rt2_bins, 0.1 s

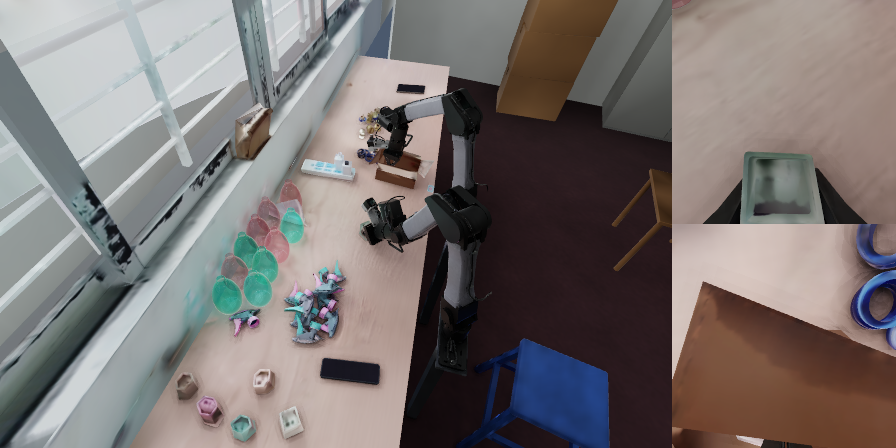R 299 -434 63, 11 -3 -99, -15 -99 1, 3. L 314 -80 33, 58 -50 -65, -66 -75 -1, 39. Camera 195 756 949, 19 -66 -73, -96 -27 0

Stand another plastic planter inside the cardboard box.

0 128 128 128 128 128 128 198 128 128 128 128 128 129 89
